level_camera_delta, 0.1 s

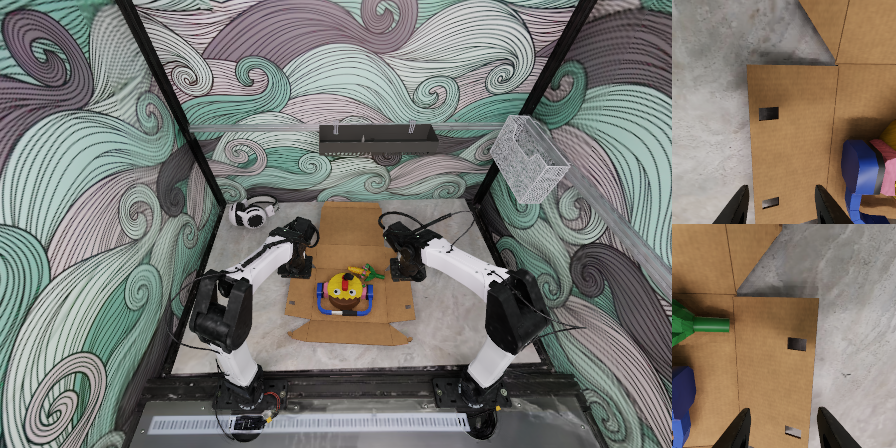R 215 789 442, 7 98 20, 100 -7 -2, 43. L -135 796 455, -5 98 17, 100 5 -4, 42. Camera 890, -1 76 65, 100 1 0

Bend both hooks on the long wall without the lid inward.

R498502451492501509503 L499495452494503494501
